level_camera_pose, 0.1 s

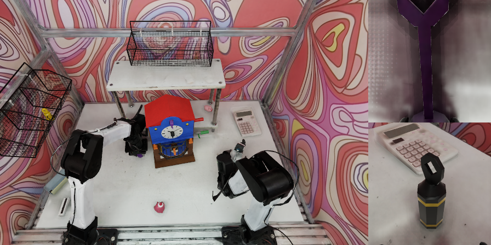R 252 820 461, 49 34 81, 86 0 -52, 68. L -228 860 490, 0 100 1, 99 0 12, 30. Camera 873, 0 78 63, 100 1 0
R563705365549534581586500448068 L443715372500600501599500512030

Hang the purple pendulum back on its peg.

R563705365549533581586500448068 L443715372500600501599500512000
